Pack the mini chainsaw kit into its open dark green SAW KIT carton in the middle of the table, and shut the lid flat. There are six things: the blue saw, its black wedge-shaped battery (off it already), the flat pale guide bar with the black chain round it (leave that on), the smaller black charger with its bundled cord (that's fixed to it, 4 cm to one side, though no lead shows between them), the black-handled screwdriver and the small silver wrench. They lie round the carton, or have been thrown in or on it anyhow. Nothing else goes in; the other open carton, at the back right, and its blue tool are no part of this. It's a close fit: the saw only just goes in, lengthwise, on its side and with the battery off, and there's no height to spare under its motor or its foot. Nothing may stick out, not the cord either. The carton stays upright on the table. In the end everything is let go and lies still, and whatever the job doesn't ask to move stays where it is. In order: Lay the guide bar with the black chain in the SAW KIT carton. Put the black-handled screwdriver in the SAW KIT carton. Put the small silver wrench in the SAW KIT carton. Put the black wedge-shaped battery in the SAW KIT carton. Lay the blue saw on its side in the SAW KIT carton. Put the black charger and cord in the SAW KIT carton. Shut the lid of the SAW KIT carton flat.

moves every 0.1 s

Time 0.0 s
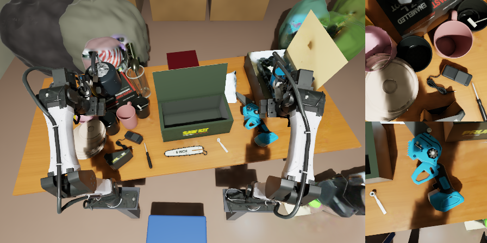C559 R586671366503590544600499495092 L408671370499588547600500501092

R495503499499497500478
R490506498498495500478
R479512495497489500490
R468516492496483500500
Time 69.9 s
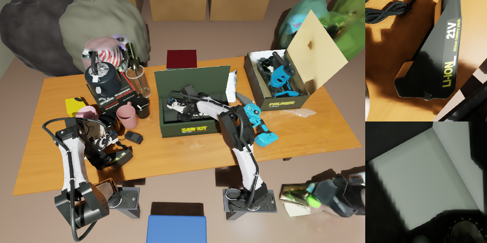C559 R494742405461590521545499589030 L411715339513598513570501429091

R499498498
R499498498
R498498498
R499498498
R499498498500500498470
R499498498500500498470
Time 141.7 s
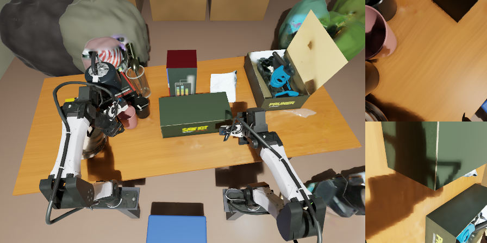C559 R561704372497571570497430571092 L429692364528591531575499434052

hold
hold
hold
hold
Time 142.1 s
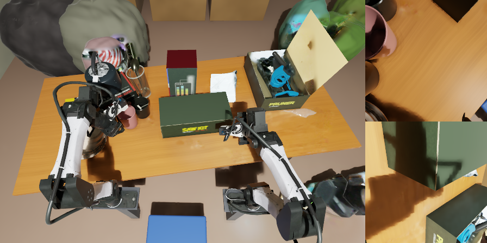C559 R561704372497571570497430571092 L429692364528591531575499434052

done
